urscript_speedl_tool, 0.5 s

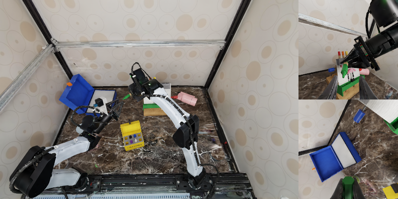R -99 613 558, -43 73 53, 50 68 -53, 15. L -165 591 468, 58 -22 78, 75 -22 -62, 35. Camera 897, 0 77 64, 100 0 0

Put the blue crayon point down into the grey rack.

speedl(in_tool([0.124, -0.009, -0.018, 0.28, 0.42, -0.43]), a=5) # right
rq_move(255) # right
speedl(in_tool([-0.041, 0.037, -0.022, -0.01, -0.69, 0.26]), a=5) # left
rq_move(158) # left
